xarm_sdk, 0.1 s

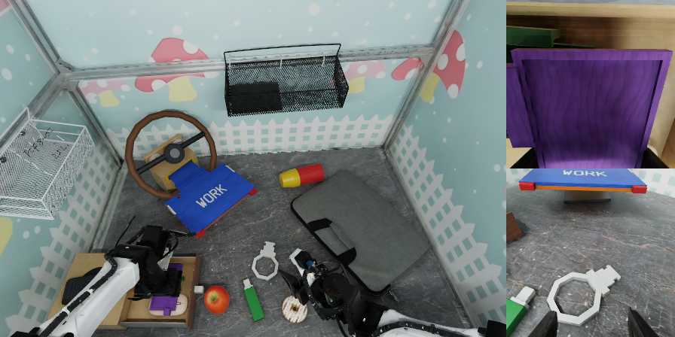R 219 -87 103, 71 61 -34, 65 -76 0, 50. L 188 271 51, 1 0 -100, -4 -100 0, 72. Camera -50 1 861, 64 0 -77, -4 -100 -3
right.set_servo_cartesian([218.6, -86.6, 103.1, 179.7, -69.9, 41.0])
right.set_gripper_position(461)
left.set_servo_cartesian([188.2, 270.9, 51.2, 179.9, -0.6, -2.3])
left.set_gripper_position(661)

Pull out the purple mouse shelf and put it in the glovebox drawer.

right.set_servo_cartesian([218.8, -86.9, 103.1, 179.6, -69.9, 41.0])
right.set_gripper_position(464)
left.set_gripper_position(785)
